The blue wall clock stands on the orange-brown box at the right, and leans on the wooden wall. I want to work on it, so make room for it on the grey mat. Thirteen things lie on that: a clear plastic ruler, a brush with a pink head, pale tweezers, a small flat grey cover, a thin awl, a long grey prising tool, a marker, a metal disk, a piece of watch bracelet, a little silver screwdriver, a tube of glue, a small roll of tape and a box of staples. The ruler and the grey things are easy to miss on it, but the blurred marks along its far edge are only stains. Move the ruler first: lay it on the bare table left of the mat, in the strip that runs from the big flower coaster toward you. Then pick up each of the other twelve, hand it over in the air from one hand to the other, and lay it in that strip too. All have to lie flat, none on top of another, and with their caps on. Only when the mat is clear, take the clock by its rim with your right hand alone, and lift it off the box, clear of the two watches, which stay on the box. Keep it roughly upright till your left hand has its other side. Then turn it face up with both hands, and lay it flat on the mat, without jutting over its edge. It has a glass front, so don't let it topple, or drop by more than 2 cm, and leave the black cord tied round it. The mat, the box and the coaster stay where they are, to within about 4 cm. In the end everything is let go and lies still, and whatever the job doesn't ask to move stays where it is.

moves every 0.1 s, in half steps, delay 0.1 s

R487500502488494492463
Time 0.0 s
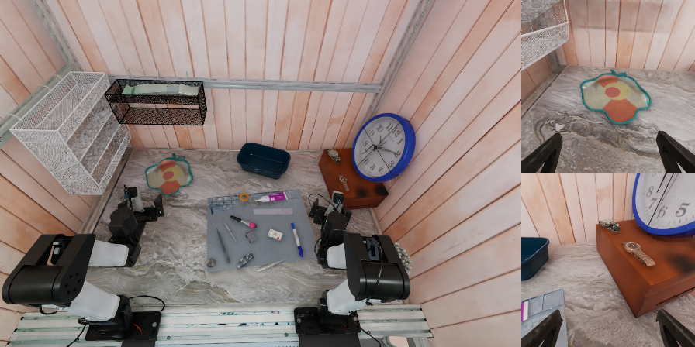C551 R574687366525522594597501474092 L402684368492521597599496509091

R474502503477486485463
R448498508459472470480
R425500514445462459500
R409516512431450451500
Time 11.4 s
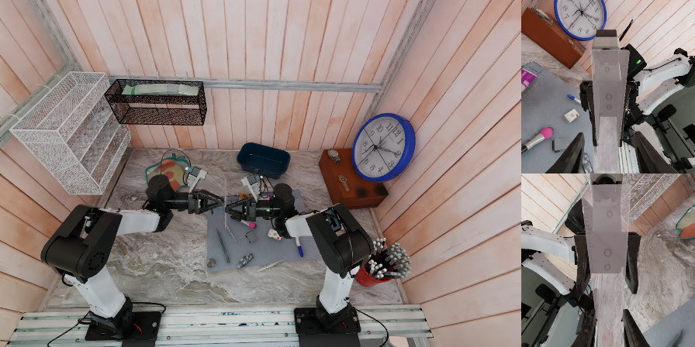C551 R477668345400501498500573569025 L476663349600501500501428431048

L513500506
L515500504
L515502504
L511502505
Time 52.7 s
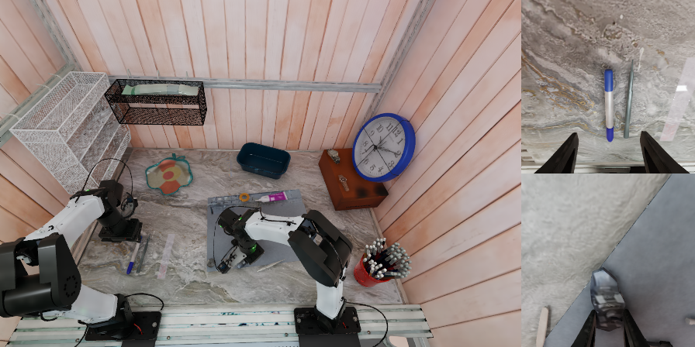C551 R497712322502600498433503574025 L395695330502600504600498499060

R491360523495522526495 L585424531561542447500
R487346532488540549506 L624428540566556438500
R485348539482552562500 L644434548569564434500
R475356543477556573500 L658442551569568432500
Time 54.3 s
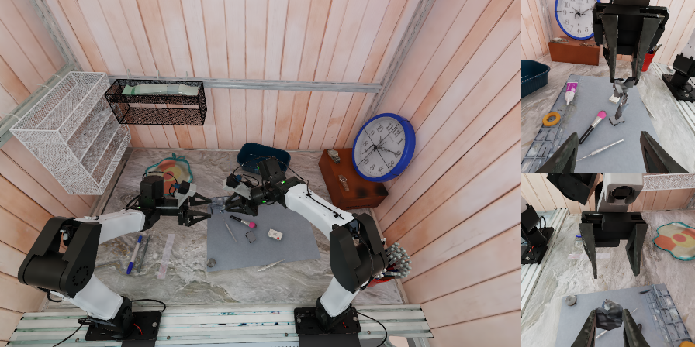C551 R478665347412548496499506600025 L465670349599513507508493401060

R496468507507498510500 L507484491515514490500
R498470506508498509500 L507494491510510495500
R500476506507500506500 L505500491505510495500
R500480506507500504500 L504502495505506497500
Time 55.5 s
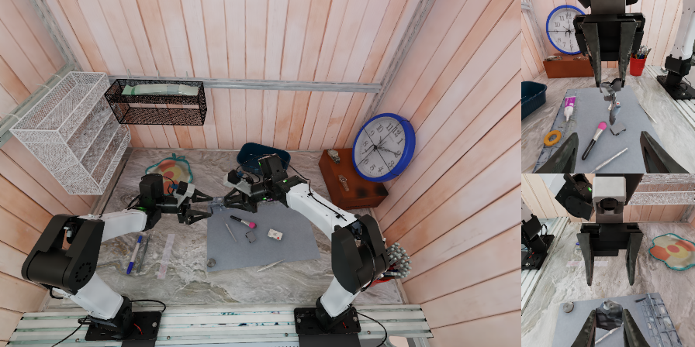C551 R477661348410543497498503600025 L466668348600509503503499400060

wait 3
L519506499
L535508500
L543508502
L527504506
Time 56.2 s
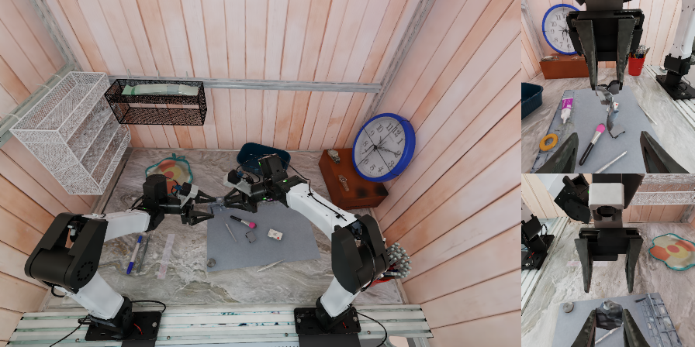C551 R477661348410543497498503600025 L471670347600510500500499400060

L520500510498494499500
L518498511498494499500
L521500508
L521500508
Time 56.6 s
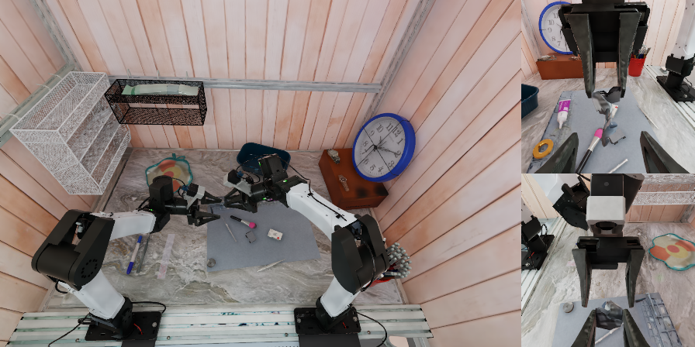C551 R477661348410543497498503600025 L475671347600510501501498400060

L516496509
L516494511
L516494511
L515494513
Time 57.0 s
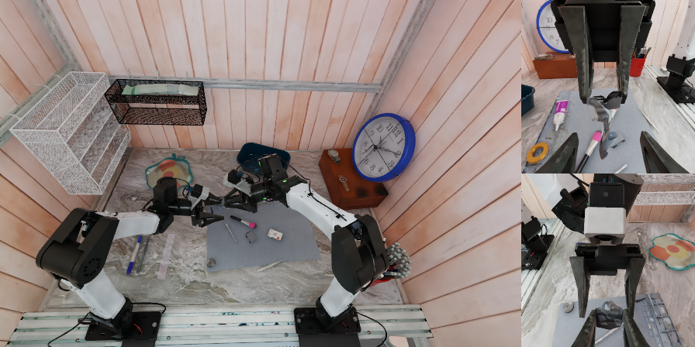C551 R477661348410543497498503600025 L477671346599510501501497400060

L511492513
L504490514
L502486513
L501486513
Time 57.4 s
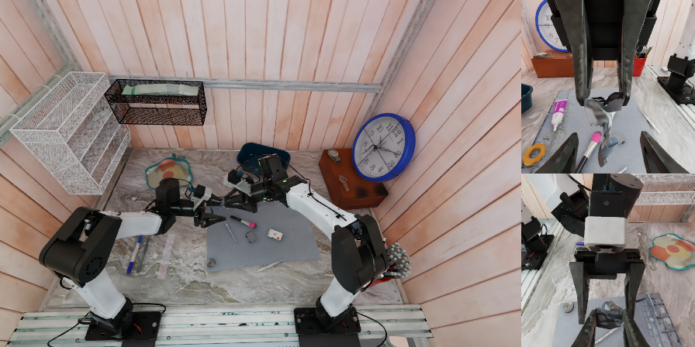C551 R477661348410543497498503600025 L478672347599511501501497400060

L501486511
L501486511
L501488511
L502490509
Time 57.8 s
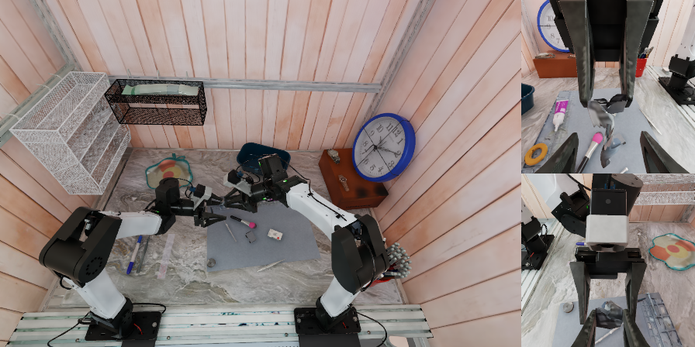C551 R477661348410544497498503600025 L478671348599510502502497400060

L501492504
hold
hold
hold
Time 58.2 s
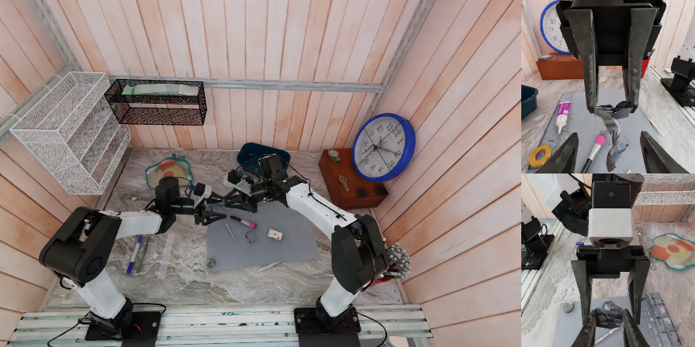C551 R477661348410544497498503600025 L478670348599510503503498400060

L500500500500500500495
L500500500500500500495
L500500500500500500492
L500500500500500500492
L500500500500500500492
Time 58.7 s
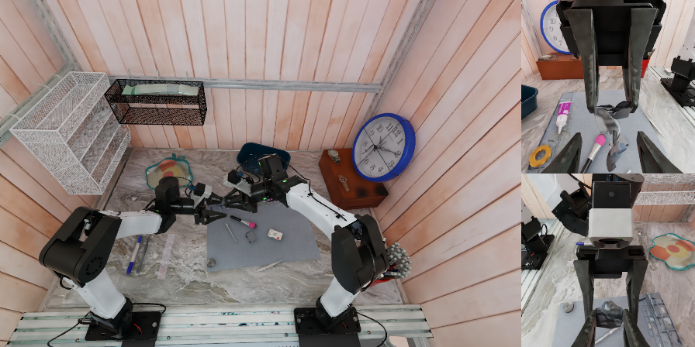C551 R477661348410544497498503600025 L478670348599510503503498400048

L500500500500500500492
L500500500500500500492
L500500500500500500492
L500500500500500500492
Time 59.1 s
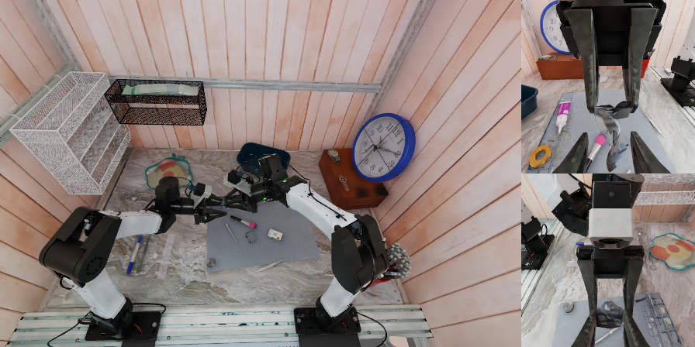C551 R477661348410544497498503600025 L478670348599510503503498400038

L500500500500500500492
L500500500500500500492
L500500500500500500492
L500500500500500500492
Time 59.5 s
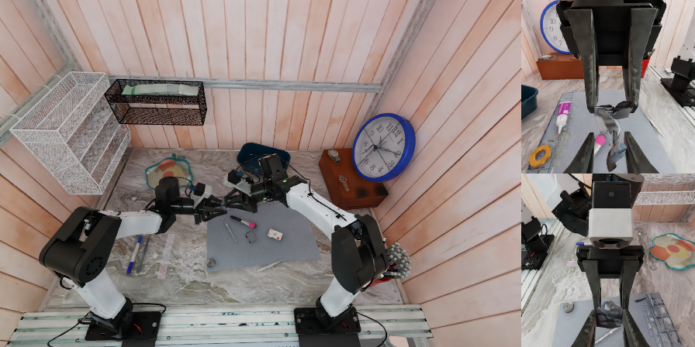C551 R477661348410544497498503600025 L478670348599510503503498400026

L500500500500500500492
L500500500500500500492
L500500500500500500492
L500500500500500500493
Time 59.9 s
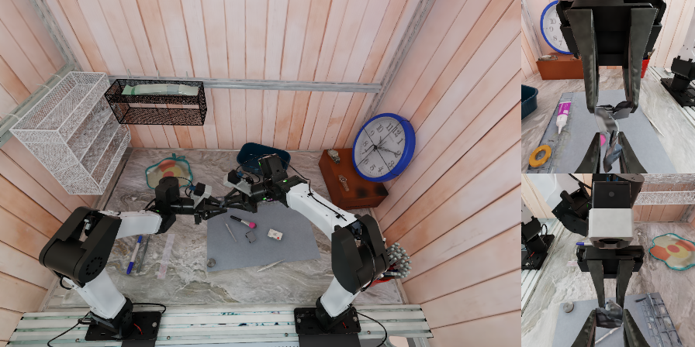C551 R477661348410544497498503600025 L478670348599510503503498400014

L500500500500500500494
L500500500500500500495
L500500500500500500495
L500500500500500500495
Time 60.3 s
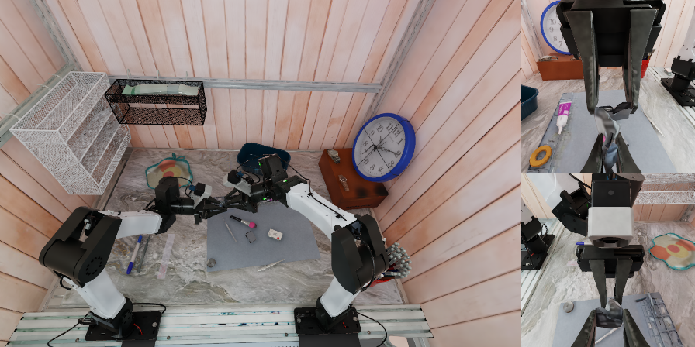C551 R477662348410544497498503600025 L478670348599510503503498400011

L500500500500500500495
L500500500500500500506
hold
hold
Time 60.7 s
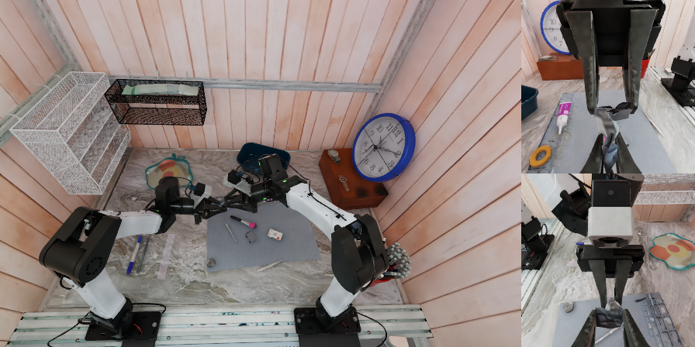C551 R477662348410544497498503600025 L478670348599510503503498400011

hold
R500500500500502500534
R500500500500502500534
R500500500500500500520
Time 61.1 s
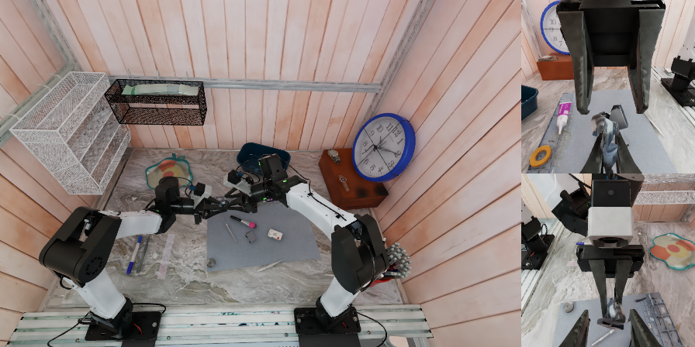C551 R477662348410544497498503600057 L478670348599510503503498400011

hold
hold
hold
R523490494 L484500499
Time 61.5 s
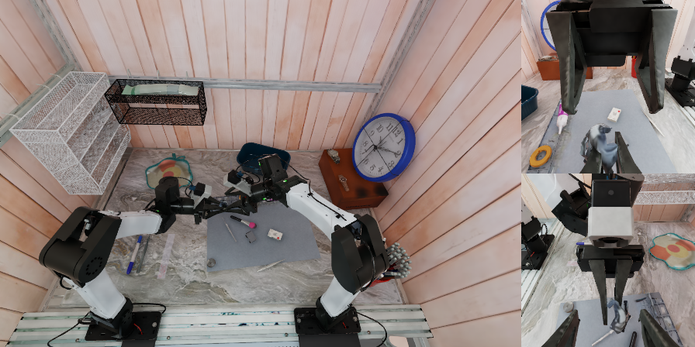C551 R477662348410544497498503600058 L478670348599510503503498400011

R546482490 L465498500
R538502455 L434496506
R518522414 L404494508
R479550390496498493500 L392490515488490507500
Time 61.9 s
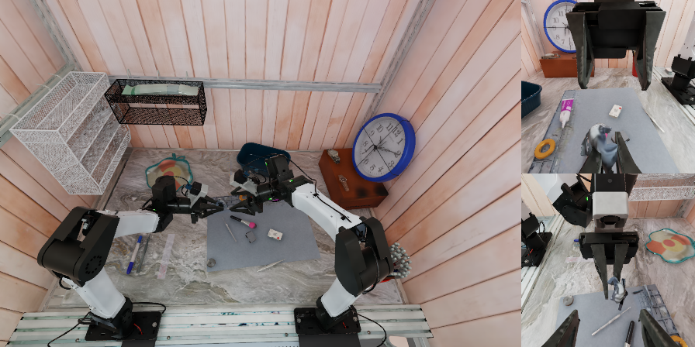C551 R483664344411545498500504600058 L471671351599510505506496400011

R447562402494500484500 L394484515477480514500
R434572427488504453500 L399488517459462526500
R437586443482510424500 L399502519445446534500
R445602453487512401500 L397522527434434543500
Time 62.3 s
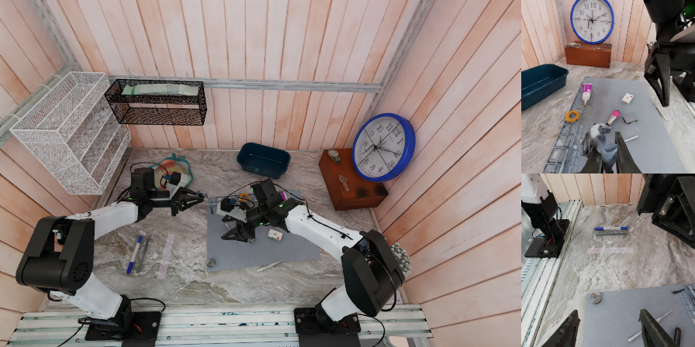C551 R470675325423563489495511599058 L452667358594524525529484406011

R457622452491512385500 L395534532426428549500
R484644454502508376500 L393542540424424555500
R505652460512504372500 L391546540423422559500
R532628476520500385500 L390554537426420564500
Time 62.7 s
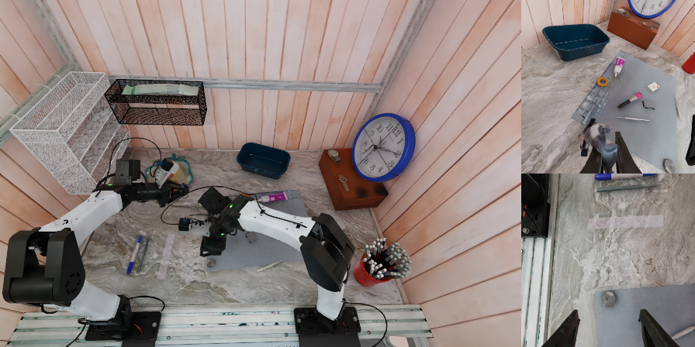C551 R458692318461591488498512599058 L440668367574552542561473426011

R549598489526498401500 L385568538424420568500
R558550500522500431500 L386588534425422574500
R552516507514502458500 L388594528426424579500
R542500506507502475500 L395596518430428584500
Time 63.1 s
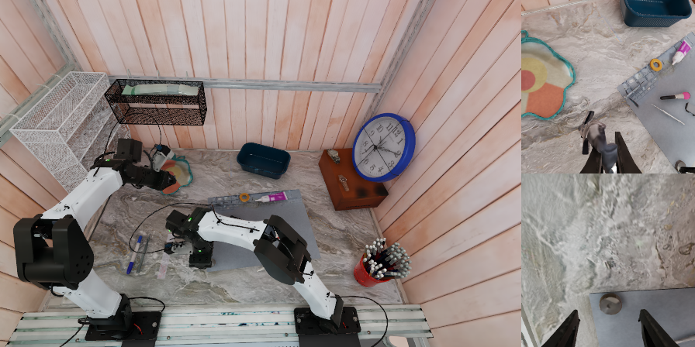C551 R461705316497600497498503600058 L423676380528587541593485467011

R530496504504502485500 L397594512435432590500
R520496504503502488500 L401600503438436594500
R518498503503502490500 L406604494438440599500
R513498499502502492500 L419596477446452593500
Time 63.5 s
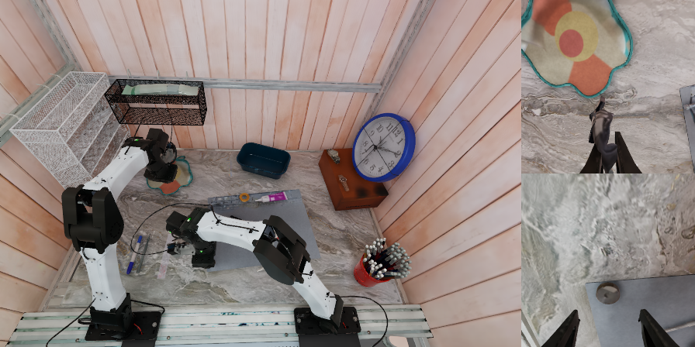C551 R463704317501600499499501600058 L414691389481596518598520494011

R509500498 L432582462452462586500
R504500499 L443554451463476562500
L454530458478484541500
L463524460485490525500
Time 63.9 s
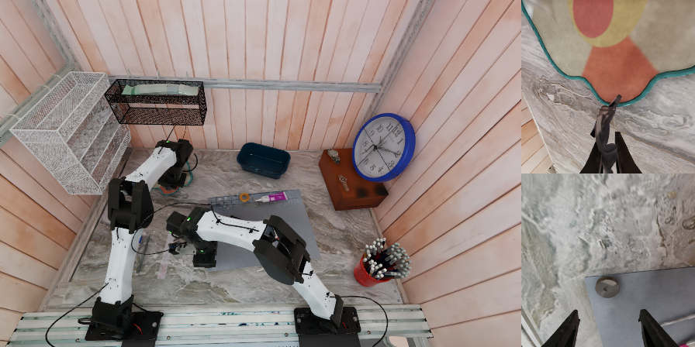C551 R464704317502600499499501600058 L411702388457590503590543500011

R499502498 L471534463489494518500
R499504498 L478548454488496513500
R499504498 L481548451491498510500
R499504498 L485526452498498508500
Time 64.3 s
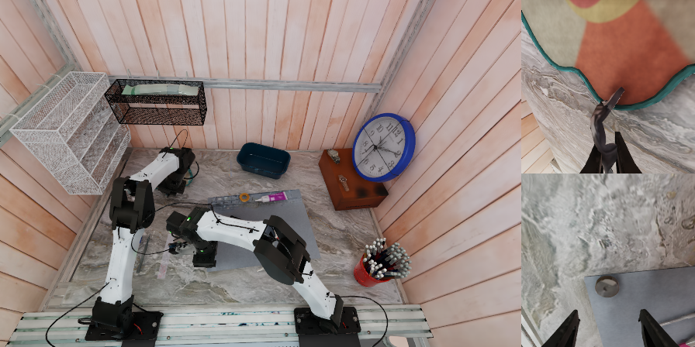C551 R464704317502600499499501600058 L408712382452588496588548498011

L488504453504498507500
L494498448
L496500441
L496498447
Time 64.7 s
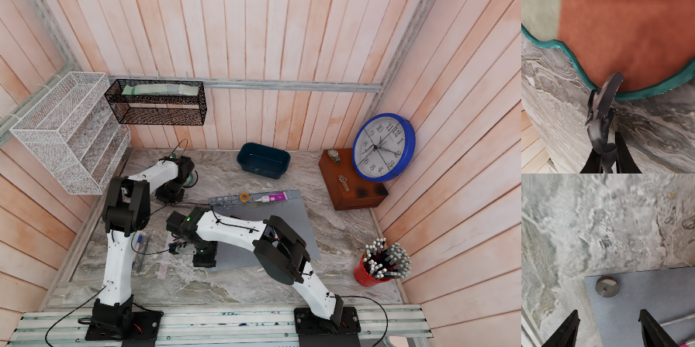C551 R464704317503600499499501600058 L407713376450587499587550500011

L497498453
L497498466
L496498470494498500500
L498498472492498500500
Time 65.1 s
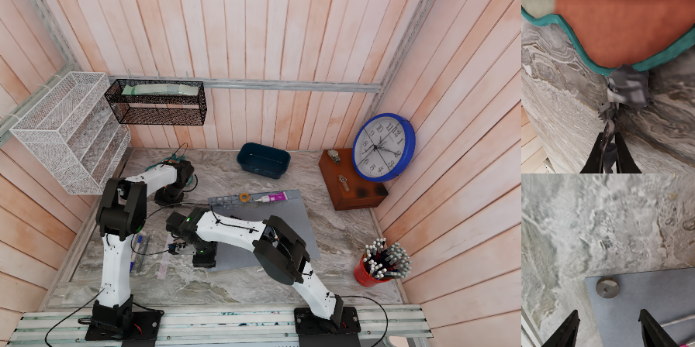C551 R464704317502600499499501600058 L407713373450587500587550501011

L498498472491500502500
L496498472491500502500
L496498472491498502500
L497498474491498502500
